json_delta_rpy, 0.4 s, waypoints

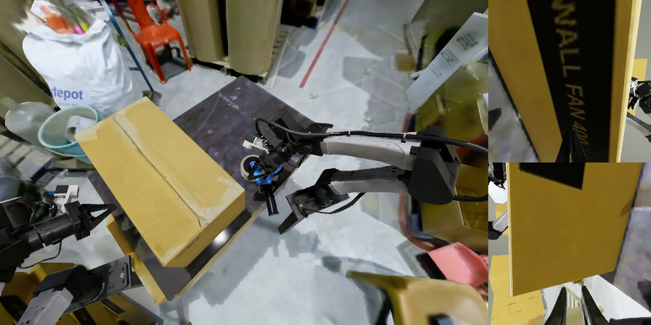R 118 -161 153, -15 87 -47, 33 -40 -86, 13. L 165 260 167, 36 -77 -52, 8 -53 84, 0. Camera -109 -49 700, 46 -17 -87, -35 -94 0

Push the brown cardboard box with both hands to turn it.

{"right": {"position": {"x": -14.0, "y": 30.9, "z": 12.0}, "rotation": {"roll": 0.4, "pitch": 18.8, "yaw": -4.8}, "grip": 0.00}, "left": {"position": {"x": 3.5, "y": -7.7, "z": 0.0}, "rotation": {"roll": -0.1, "pitch": 0.4, "yaw": -0.3}}}
